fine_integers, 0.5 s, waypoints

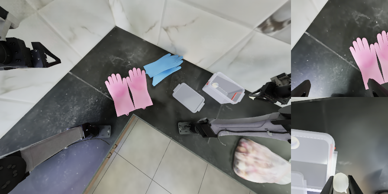R 166 -623 137, 14 -8 -99, -62 -78 -2, 23. L 272 357 318, 47 0 -88, 3 -100 2, 92. Camera 55 5 566, 28 -3 -96, -4 -100 2
16572,-62305,13719,29267,-10293,2428,2344,27182,35691,31763,30364,568,7664,9191

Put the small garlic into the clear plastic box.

22517,-57461,15026,28094,-11581,3380,1306,27171,35685,31775,30362,552,7669,9200
